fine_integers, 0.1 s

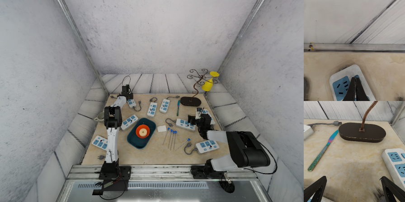R 396 -315 77, 88 -6 -48, -5 -100 5, 96. L 673 302 60, 75 1 -66, 2 -100 1, 0. Camera -55 60 801, 66 0 -75, -1 -100 0
39569,-31491,7698,26473,-256,15676,9560,67329,30154,6027,28604,275,12977,0

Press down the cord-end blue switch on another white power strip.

39576,-31486,7716,26470,-259,15685,9560,65081,32035,11024,29045,3699,13401,0
